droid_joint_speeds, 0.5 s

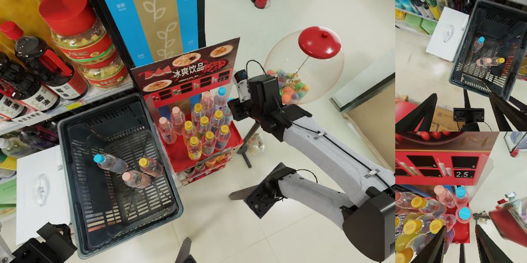R joints -17 64 38 -20 0 1, 305 -321 257, 66 -20 -72, -29 -96 -1, 50. L joints 13 78 97 -83 5 11, 276 280 424, 44 2 -90, 3 -100 0, 92. Camera 140 3 830, 28 -24 -93, -66 -75 0

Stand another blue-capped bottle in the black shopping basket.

[-0.01, 0.07, -0.04, 0.12, 0.01, 0.01, 0.46, 0.00, 0.00, 0.00, 0.00, 0.00, 0.00, 0.00]
